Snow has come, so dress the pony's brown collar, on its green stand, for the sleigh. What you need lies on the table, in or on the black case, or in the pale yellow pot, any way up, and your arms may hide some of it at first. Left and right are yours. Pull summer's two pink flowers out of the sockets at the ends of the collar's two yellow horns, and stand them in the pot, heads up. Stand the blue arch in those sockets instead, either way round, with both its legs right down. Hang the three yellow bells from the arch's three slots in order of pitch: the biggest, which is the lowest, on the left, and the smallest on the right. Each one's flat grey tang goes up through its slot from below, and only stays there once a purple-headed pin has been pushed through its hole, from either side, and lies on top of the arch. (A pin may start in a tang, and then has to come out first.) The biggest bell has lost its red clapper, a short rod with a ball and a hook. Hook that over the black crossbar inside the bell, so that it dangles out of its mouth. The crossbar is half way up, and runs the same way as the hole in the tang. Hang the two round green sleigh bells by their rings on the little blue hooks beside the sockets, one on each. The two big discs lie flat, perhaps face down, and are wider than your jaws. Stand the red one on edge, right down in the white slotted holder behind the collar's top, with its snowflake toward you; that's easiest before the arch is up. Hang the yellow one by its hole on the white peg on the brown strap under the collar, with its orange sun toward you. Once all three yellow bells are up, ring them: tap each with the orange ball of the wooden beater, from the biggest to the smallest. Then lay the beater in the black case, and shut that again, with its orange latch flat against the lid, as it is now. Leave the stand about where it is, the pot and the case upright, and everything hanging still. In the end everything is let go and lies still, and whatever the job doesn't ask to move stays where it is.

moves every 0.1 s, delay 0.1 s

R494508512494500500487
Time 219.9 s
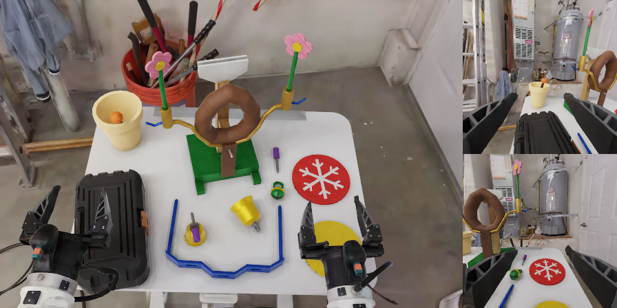C556 R556687348496496600600500504086e544673207 L440677344508502600599493492087e449670202

R489516524488500500487
R487511526489500500493
R486510526489500500486
R485513527487500500486
R486511526489500500492
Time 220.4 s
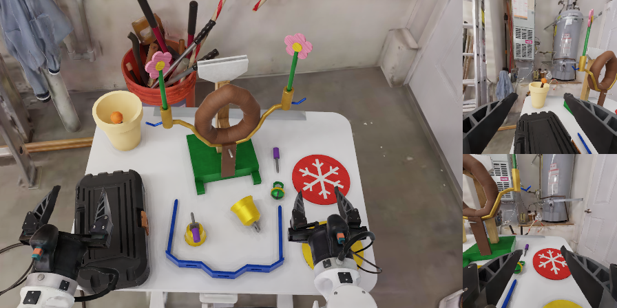C556 R550697360496521598600499504062e543678217 L440677344508502600599493492087e449670202

R487512526489500500486
R486515528487500501487
R486511527489500501493
R486512527489500500486
R486515527487499500486
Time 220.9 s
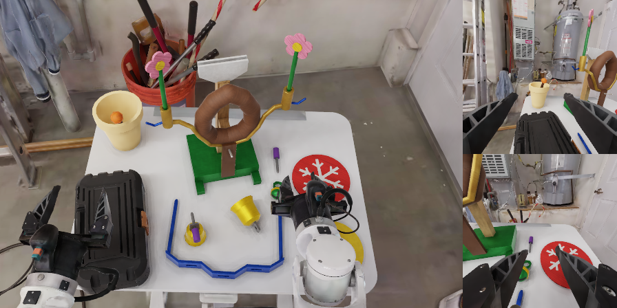C556 R544705373497543590600500503042e541683233 L440677344508502600599493492087e449670202

R486511526489499500492
R492505516495500500500
R493505512495500500487
R493509512493500500487
R492505514495500500493
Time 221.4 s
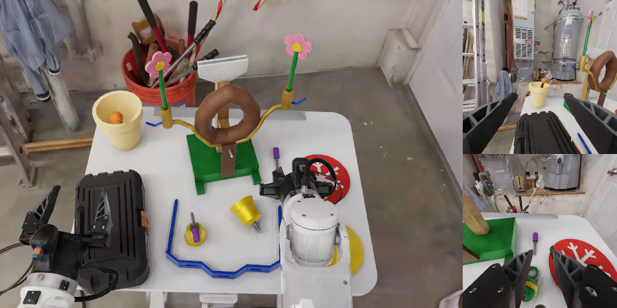C556 R539710381497556583600500504023e540684247 L440677344508502600599493492087e449670202

R494505510496500500500
R495504508496500500500
R496504507496500500500
R496503507
R497503506497500500500
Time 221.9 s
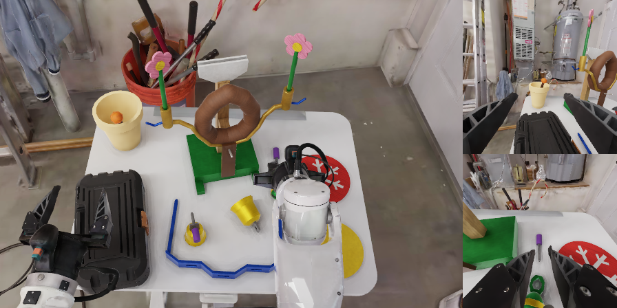C556 R537712385497561579600500504023e538684255 L440677344508502600599493492087e449670202

R497504505497500499500
R497502505498500499500
R497502502
hold
hold
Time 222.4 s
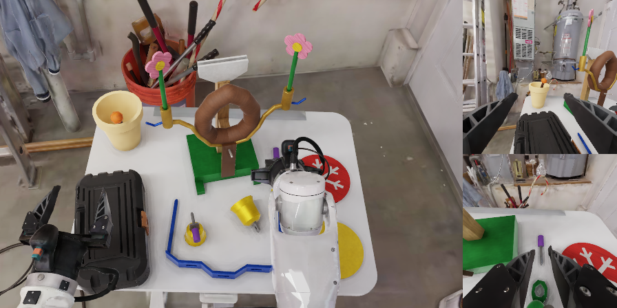C556 R536713387498564577600500503023e538683259 L440677344508502600599493492087e449670202

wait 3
R500507508
R500513517
R502515520
R502515520
R502509511
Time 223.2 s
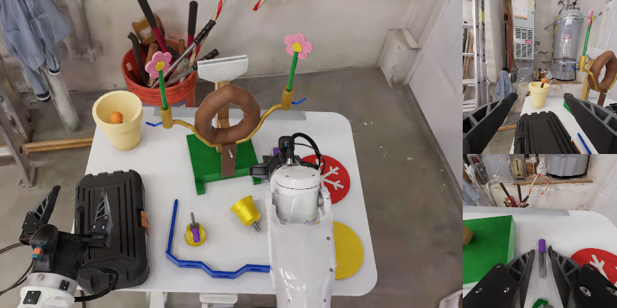C556 R535719394497564577600499504023e538682263 L440677344508502600599493492087e449670202

R502503503
R502500501500500501478
R502500501500500501478
R502500500500500500488
R501500500500500500488
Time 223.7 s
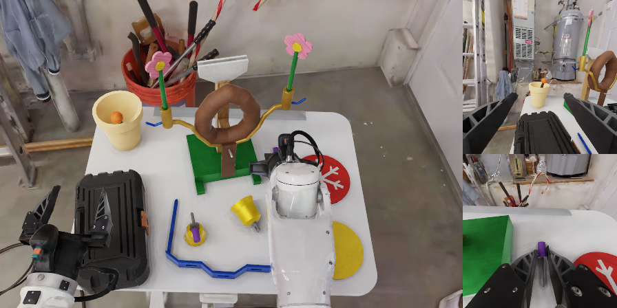C556 R536719395497564577600500504013e538682265 L440677344508502600599493492087e449670202

R501500500500500500488
R500489493
R500478486
R499472485
R499472484
R499483491
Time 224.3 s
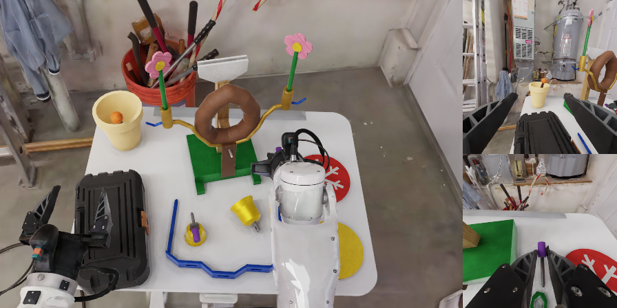C556 R536710389497565576600500504013e539683261 L440677344508502600599493492087e449670202

R499494498
hold
hold
R492497489503492500490
R486492479506485501490
R486492474506483500490
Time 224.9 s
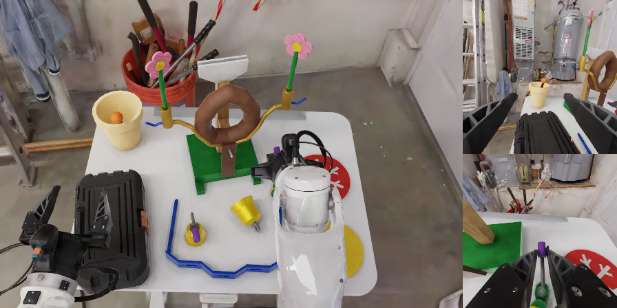C556 R533707384488561578599501515013e544684256 L440677344508502600599493492087e449670202

R484490475506482500490
R484491476505482500490
R485492476505483500490
R484494476505482500490
R484496475504482500490
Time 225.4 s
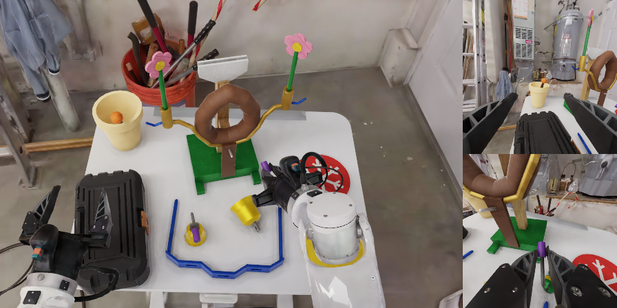C556 R525702372461553576588499547013e561683246 L440677344508502600599493492087e449670202

R486498476502482499490
R486499476502481499490
R486499477502481498490
R486502476501481498490
R485502477500481498490
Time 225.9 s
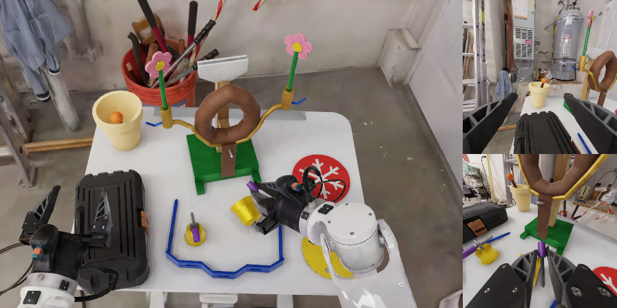C556 R517701358438551559567495574013e576679243 L440677344508502600599493492087e449670202

R486504478499482497490
R486504479499482497490
R486505478498481497490
R486507478498481497490
R486508479498482497490e508495516
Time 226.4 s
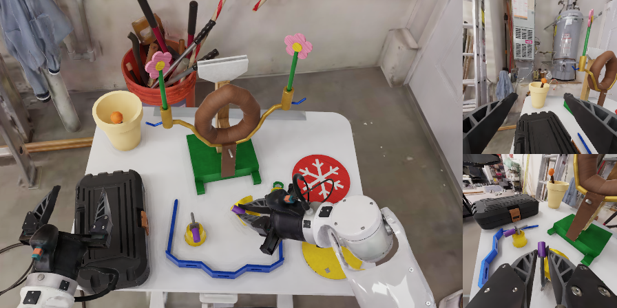C556 R510704346424556533537494593013e585675249 L440677344508502600599493492087e449670202

R486509478497482496490
R487509479496482496490
R488512480496483496490
R489513483497485496490
R492509489498490497490
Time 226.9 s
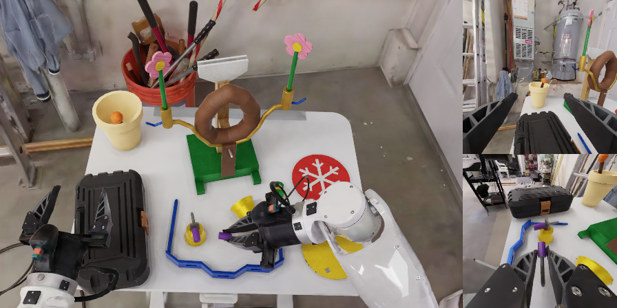C556 R503710334422563504506500600013e587672258 L440677344508502600599493492087e449670202

R496510496500496499490
R498513498500498500490
R499514498e503498503
R499511499500499500490e504497504
R500506500
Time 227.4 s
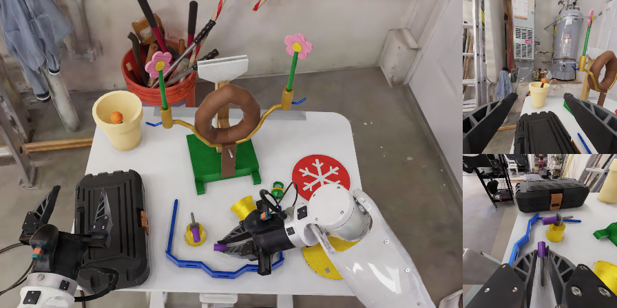C556 R502716332423564500501500600013e587672260 L440677344508502600599493492087e449670202

R499505500
R499506501
R499507501
R500507501
R500507500
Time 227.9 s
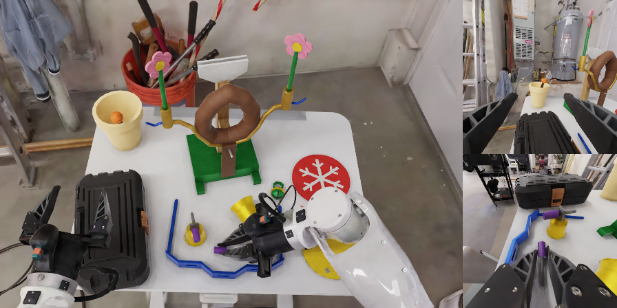C556 R502718332423564500500500600013e587672261 L440677344508502600599493492087e449670202

R499504500
hold
hold
hold
R500500501500500500514 L508489506499506501494
R500500501500500500513 L517478512498511502494
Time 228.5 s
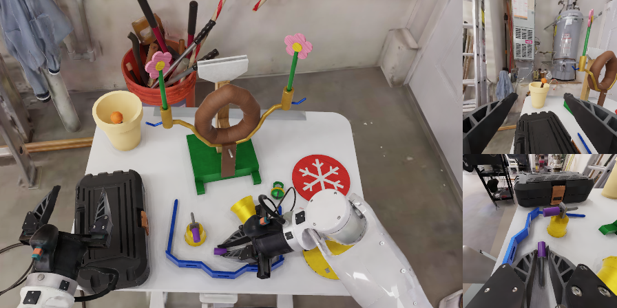C556 R502720332423564500501500600015e587672261 L441676345512504599599492489084e447672204

R500500500500500500510 L515474513500510503492
L515475512500510503488
R500499500 L517473514498512503488
L515474512499511502493
R507494500 L515474512500511502488
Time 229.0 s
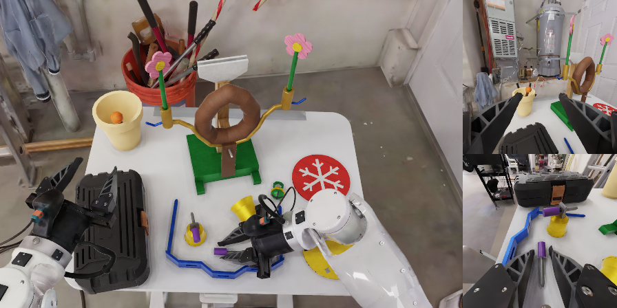C556 R502719332423564500501500600025e588672261 L450664351532508594595496469068e435677215

R514489500 L517474514499512503490
R514489501 L514475513500510503495
R514489500 L514476512499510502489
R516487499e515488500 L517475513498512503494
R515489500e515488501 L515476512500510503494
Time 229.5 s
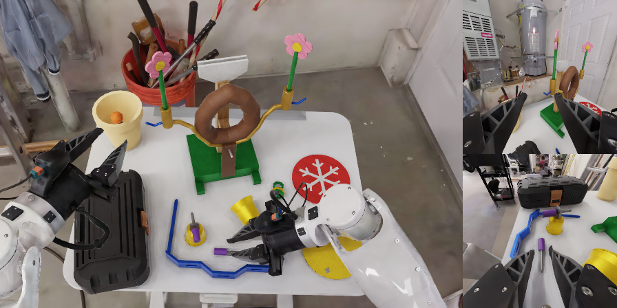C556 R509714332422563500500500600025e591669260 L459652358550514585586498449051e424680233

R508495501 L516477513499510502488
R501498501 L517478513498512502494
R500499501 L514478512499510502494
L508489507499505501500
L508490505500505501488e485490517
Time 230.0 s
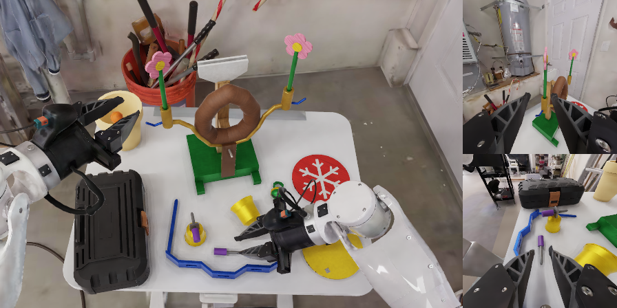C556 R511712332423564500500500600025e594667260 L465642364563517576577500436040e415677252

L509490505499506501490e482487519
Re505495503 L506490507499505502494
Re505495503 L505493506499504501500
L505494504500503501500
L505495503499503501500
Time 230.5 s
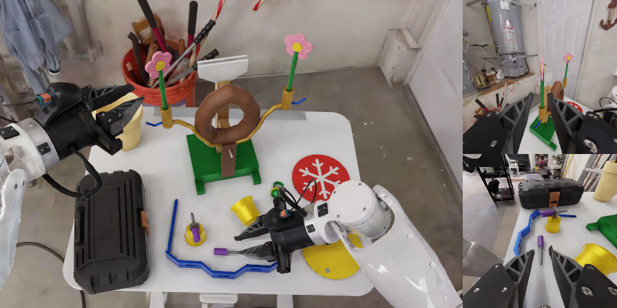C556 R511712332423564500500500600025e595666261 L469637366569519570571500430030e409673260

L505495503499503500500e486488508
L504495503500503500500e484487507
L503497503500502502500
L502497502
L501498500
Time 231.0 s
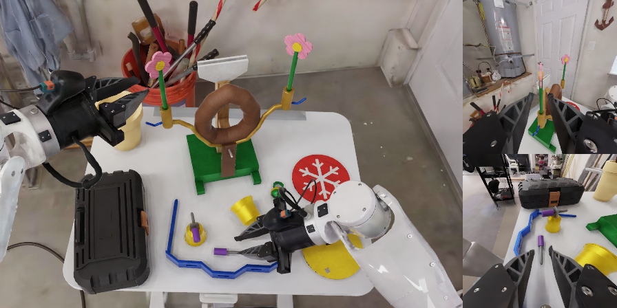C556 R511712332423564500501500600025e595666261 L471635368571520567569501427030e405669264

Le495496500
Le495496500
hold
hold
hold
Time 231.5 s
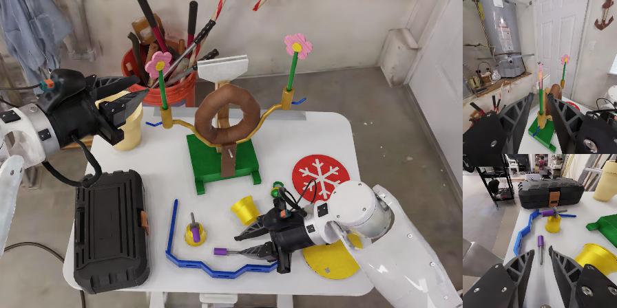C556 R511712332423564500501500600025e595666261 L471635367571521567569501427030e405668265

hold
L509503507
L516505514499501500500
L519506517
L518506518e503495516
L511504510e498495508
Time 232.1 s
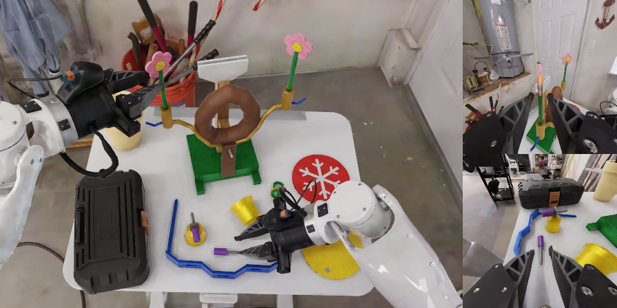C556 R511712332423564500501500600025e595666261 L478637374572521566568500426030e407668270

L502502502
L499500501500500500494
L499500501500500500494
L499500500500500500488
L500500500500500500488
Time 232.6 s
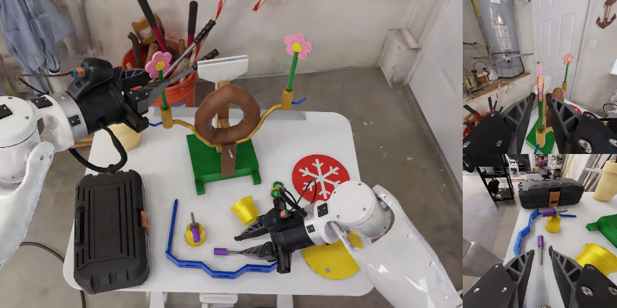C556 R511712332423564500501500600025e595666261 L479637375572521566568500426021e406667271

L500500500500500500488
L500500500500500500491
L500500500500500500493
L500500500500500500495
L500500500500500500495
